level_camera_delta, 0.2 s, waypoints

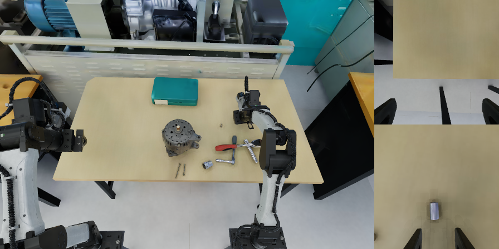R 276 908 653, -9 86 50, 98 0 18, 36. L -380 645 362, 1 89 46, 100 -1 -1, 94. Camera 948, 1 83 56, 100 -1 0

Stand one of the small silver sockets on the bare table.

R495498507499499500499
